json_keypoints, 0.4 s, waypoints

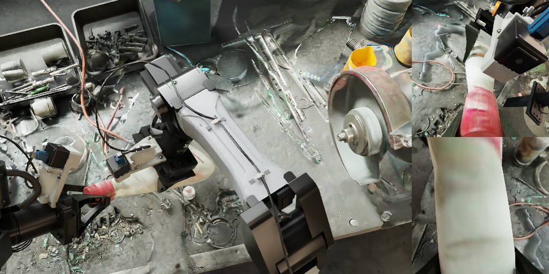R 335 -37 139, -19 46 -87, 95 32 -3, 68. L 295 60 197, 26 -78 -56, -70 -56 45, 36. Camera 78 -76 903, 37 -9 -92, -23 -97 0
{"right": {"points": [357.7, -91.8, 243.2, 293.7, -51.2, 140.3, 377.0, -22.7, 137.4]}, "left": {"points": [263.3, 154.5, 264.7, 275.5, 44.9, 209.7, 314.4, 76.0, 184.7]}}

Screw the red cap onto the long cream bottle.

{"right": {"points": [357.9, -93.4, 244.5, 313.4, -48.1, 139.8, 358.9, -32.2, 138.5]}, "left": {"points": [262.2, 164.8, 278.3, 288.4, 65.0, 216.2, 302.7, 76.1, 207.6]}}
